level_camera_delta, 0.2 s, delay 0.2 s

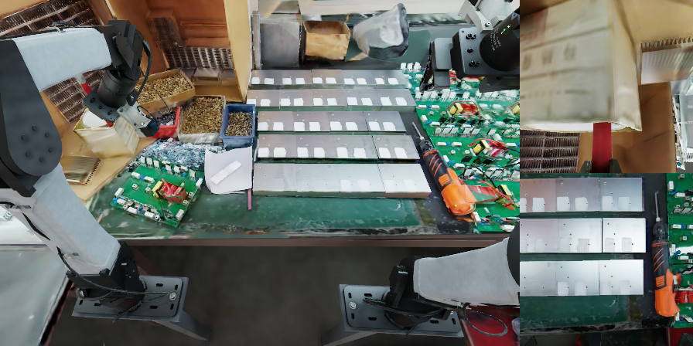R 304 261 360, 3 89 45, 100 -1 -5, 92. L -381 412 488, -64 73 22, -32 0 -95, 12. Camera 567, -2 80 59, 100 3 0

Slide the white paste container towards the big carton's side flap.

R500500500 L506505501499499499523
